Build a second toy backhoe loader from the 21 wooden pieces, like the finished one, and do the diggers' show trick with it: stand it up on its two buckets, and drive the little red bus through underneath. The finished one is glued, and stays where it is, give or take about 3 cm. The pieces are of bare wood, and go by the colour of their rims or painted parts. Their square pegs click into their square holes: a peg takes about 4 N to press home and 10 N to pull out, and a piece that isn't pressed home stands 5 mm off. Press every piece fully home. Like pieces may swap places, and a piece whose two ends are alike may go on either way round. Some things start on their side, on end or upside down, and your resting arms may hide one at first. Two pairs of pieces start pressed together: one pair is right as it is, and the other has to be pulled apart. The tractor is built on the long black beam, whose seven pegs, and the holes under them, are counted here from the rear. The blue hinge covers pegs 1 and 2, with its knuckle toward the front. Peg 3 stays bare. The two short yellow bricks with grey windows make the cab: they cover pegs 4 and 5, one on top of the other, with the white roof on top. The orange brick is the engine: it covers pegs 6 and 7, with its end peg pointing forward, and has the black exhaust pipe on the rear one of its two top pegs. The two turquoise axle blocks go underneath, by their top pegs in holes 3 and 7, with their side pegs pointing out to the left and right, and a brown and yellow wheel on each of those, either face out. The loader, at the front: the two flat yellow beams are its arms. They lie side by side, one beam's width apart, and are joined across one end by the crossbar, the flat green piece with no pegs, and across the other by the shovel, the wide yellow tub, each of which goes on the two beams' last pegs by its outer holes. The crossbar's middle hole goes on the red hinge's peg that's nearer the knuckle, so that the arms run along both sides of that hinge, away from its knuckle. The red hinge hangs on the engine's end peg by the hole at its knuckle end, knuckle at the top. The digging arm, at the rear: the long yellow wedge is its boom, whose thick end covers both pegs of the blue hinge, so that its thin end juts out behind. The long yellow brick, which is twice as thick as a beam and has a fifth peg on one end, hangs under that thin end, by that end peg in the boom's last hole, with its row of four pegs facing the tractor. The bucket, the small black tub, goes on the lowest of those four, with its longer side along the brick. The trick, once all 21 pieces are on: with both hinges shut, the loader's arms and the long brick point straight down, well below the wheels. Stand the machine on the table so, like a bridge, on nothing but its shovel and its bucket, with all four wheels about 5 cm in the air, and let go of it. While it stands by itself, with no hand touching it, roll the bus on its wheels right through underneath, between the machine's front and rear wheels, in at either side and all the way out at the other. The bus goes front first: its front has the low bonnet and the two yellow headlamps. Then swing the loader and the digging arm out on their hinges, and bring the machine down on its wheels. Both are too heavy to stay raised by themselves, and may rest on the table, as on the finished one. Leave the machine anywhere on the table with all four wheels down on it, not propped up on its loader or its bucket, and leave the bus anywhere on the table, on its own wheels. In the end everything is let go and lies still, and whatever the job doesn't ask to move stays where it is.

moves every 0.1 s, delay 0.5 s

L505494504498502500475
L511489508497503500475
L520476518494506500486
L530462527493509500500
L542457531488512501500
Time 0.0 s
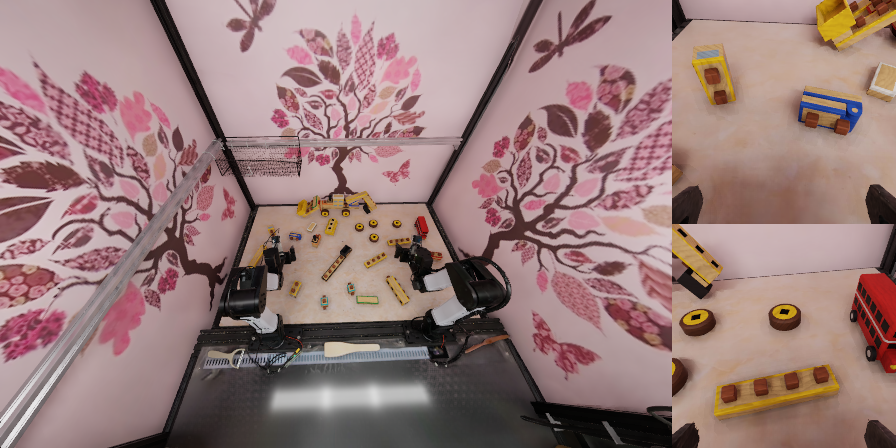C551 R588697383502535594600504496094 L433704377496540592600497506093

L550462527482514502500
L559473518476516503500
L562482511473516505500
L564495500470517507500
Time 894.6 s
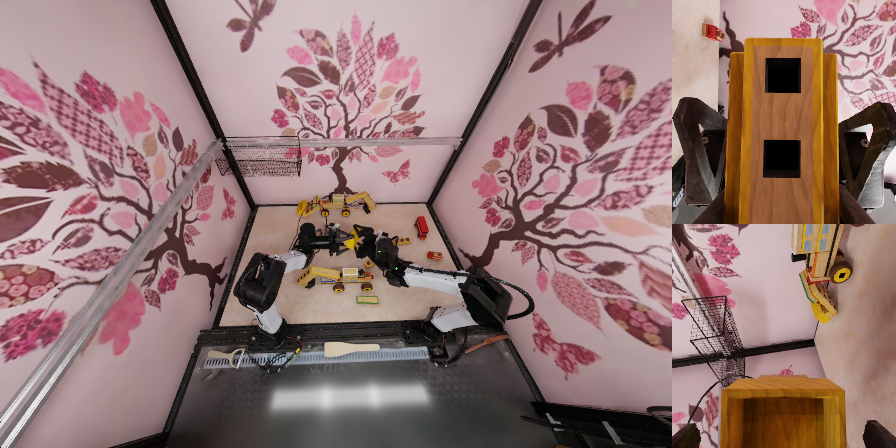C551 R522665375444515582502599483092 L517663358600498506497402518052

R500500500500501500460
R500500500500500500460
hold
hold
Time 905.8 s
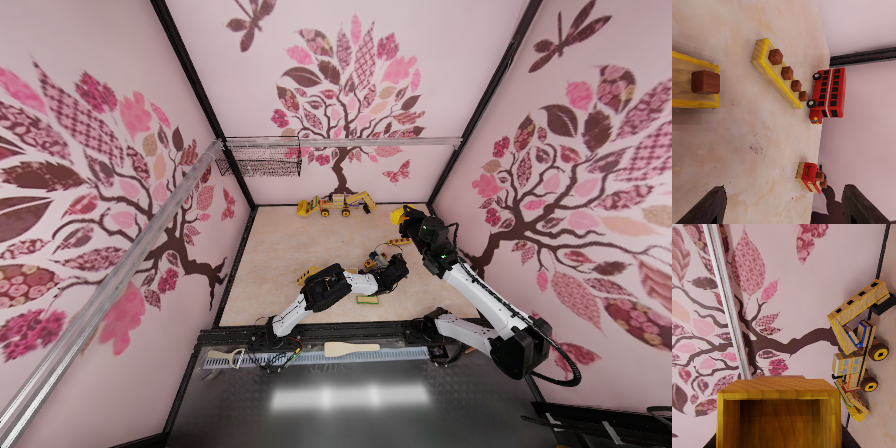C551 R571638380484515598496599484052 L572701359546536581537409519065

R499504499 L500502501
R499504499
R499504500
R499504500
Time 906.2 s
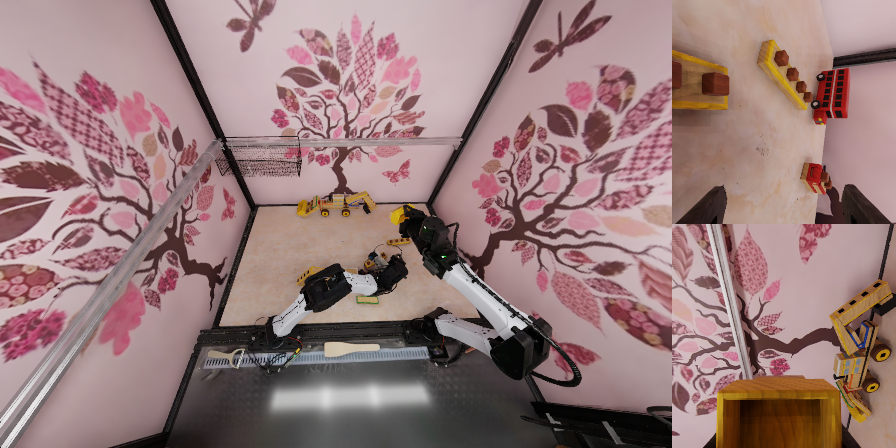C551 R571637380484514598496599485052 L571703359545537581539410520065

R499504500
R499504500
R499504500
R499504500
R499504500
R499502500
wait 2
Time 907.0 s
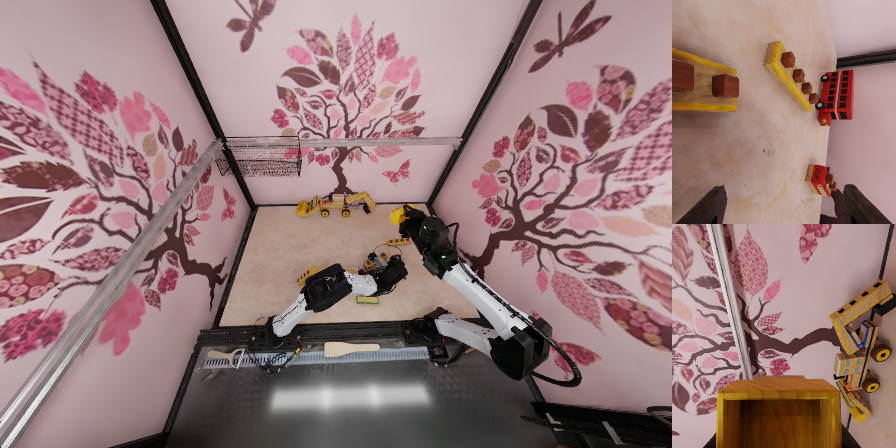C551 R571637380484514598496599485052 L571704359545537581539410520065

hold
hold
hold
hold
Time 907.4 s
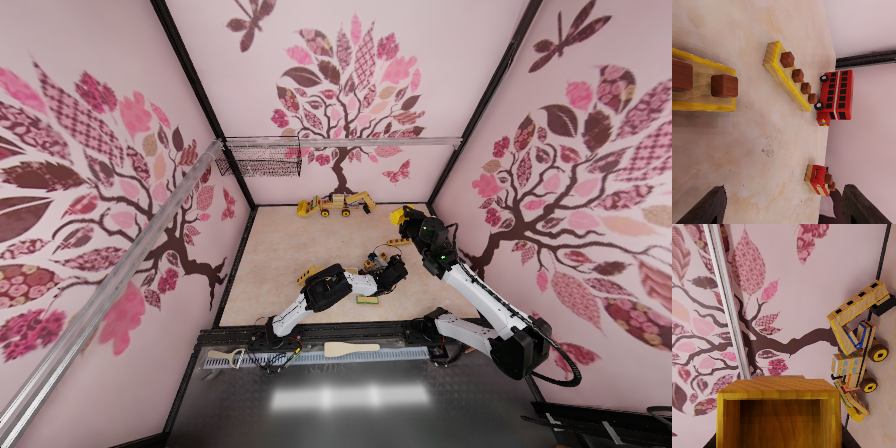C551 R571638380484515598496599484052 L571704359545537581538410520065

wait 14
R501505503497500495490
R502509506496499491490
R502518511492498481490
R501523515490496474490
R503530519488492465490
R504536520486489459490
R506541519484486455490
R506543517482483454490
R508544514482479455490
R509545511481477455490
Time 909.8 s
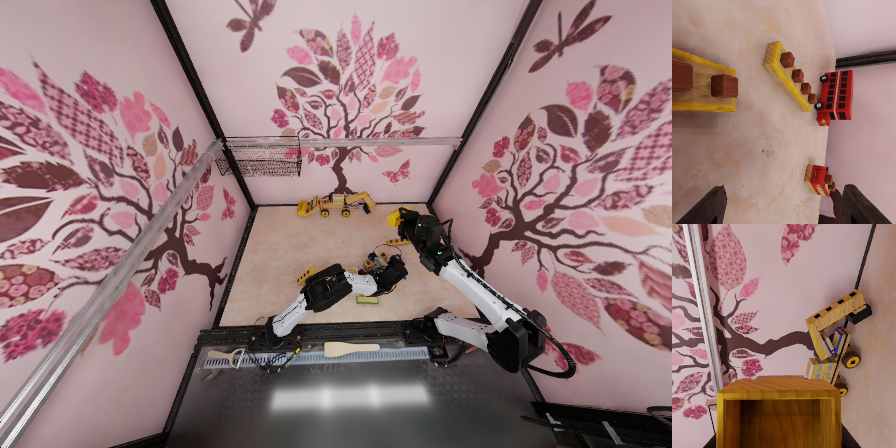C551 R570644384484525595513596477052 L571704359545537581538410520065

R510548508480474457490
R510548506479471459490
R512549503479469461490
R513549500478467463490
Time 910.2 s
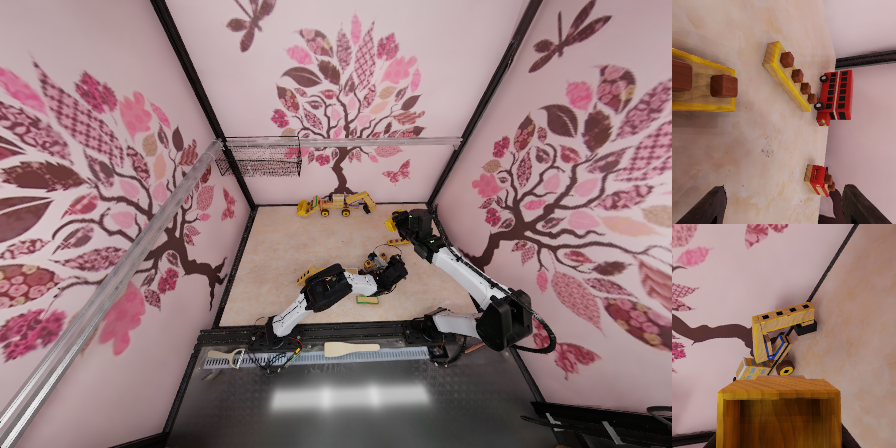C551 R570657391486547587554577467052 L571703359545537581538410520065

R513548496478465467490
R513546495478465470490
R512542493482471478490
R510538492486477484490
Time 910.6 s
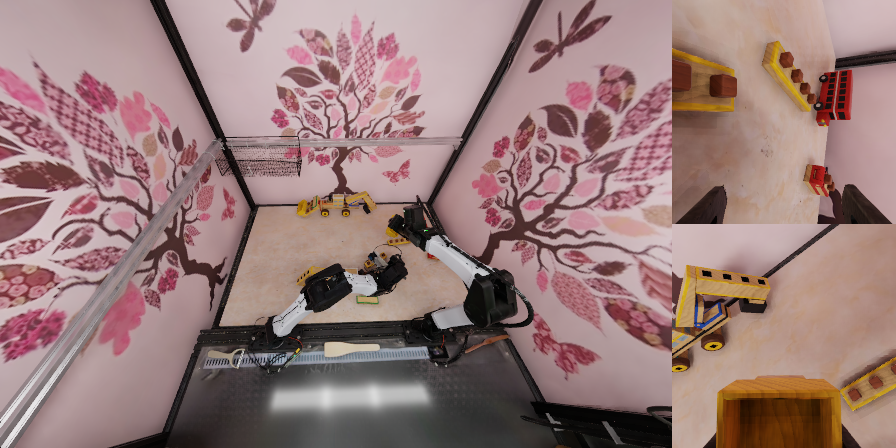C551 R571674396491569571589537475052 L571703359545537581538410520065

R507531492490485491490
R506526494493491495490
R505523494494496497490
R506522494495498498490
